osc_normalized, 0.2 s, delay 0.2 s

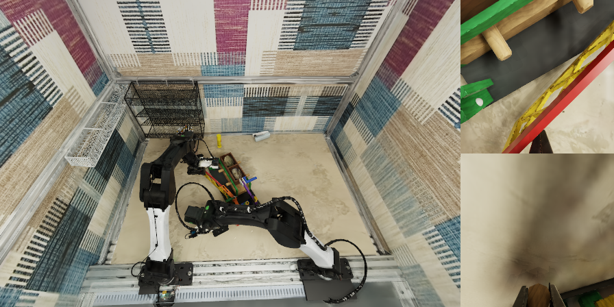R 194 102 27, 33 -11 -94, 87 41 26, 19. L 421 182 72, -3 -35 -94, -100 9 0, 0. Camera -111 61 889, 62 -2 -78, -3 -100 0

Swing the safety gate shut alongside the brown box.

[0.000, 0.000, 0.000, 0.000, 0.000, 0.000, 0.66, 0.044, -0.049, -0.002, 0.000, 0.000, 0.000, 1.00]
